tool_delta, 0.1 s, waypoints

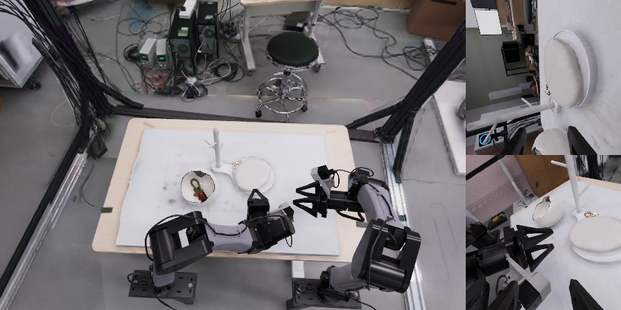R 209 823 350, -92 30 24, 35 40 85, 54. L 80 897 380, -3 36 93, 0 93 -36, 44. Camera 1022, 0 85 52, 100 0 0

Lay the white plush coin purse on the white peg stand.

done
